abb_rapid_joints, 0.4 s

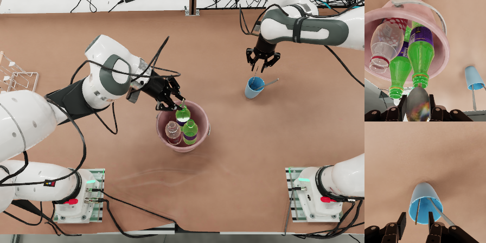R joints 3 18 23 -111 0 113 41, 482 -277 174, -28 1 -96, -27 -96 7, 38. L joints -6 -17 -38 -141 -69 128 -75, 274 65 283, -19 -65 -74, 96 -28 0, 37. Camera -47 49 1027, 32 1 -95, -1 -100 -2
T_ROB_R: MoveAbsJ [3.4,17.6,22.7,-110.7,0.3,112.7,40.9], vmax, fine, tool0;
T_ROB_R: g_MoveTo 38.3;
T_ROB_L: MoveAbsJ [-6.3,-17.3,-38.4,-141.1,-69.2,127.5,-74.9], vmax, fine, tool0;
T_ROB_L: g_MoveTo 37.2;

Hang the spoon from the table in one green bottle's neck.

T_ROB_R: MoveAbsJ [3.4,17.9,22.5,-110.3,0.6,112.4,40.6], vmax, fine, tool0;
T_ROB_R: g_MoveTo 0.5;
T_ROB_L: g_MoveTo 53.8;
